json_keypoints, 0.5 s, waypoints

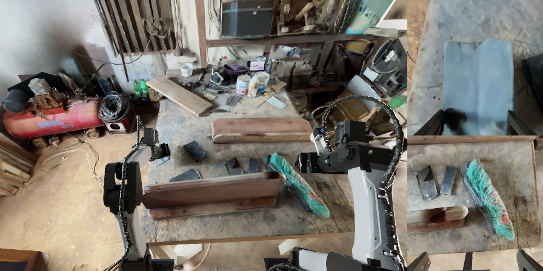R 272 -324 308, 47 1 -88, -2 -100 -2, 93. L 516 277 61, 53 -11 -84, 19 -95 25, 70. Camera -83 42 872, 67 1 -75, 0 -100 -2
{"right": {"points": [216.0, -325.9, 414.4, 273.6, -267.9, 309.9, 271.4, -381.0, 307.1]}, "left": {"points": [452.7, 290.2, 161.7, 524.9, 234.0, 71.9, 507.7, 319.8, 49.8]}}

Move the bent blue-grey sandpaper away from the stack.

{"left": {"points": [451.0, 289.9, 134.0, 520.7, 240.7, 41.7, 506.4, 312.1, 23.4]}}
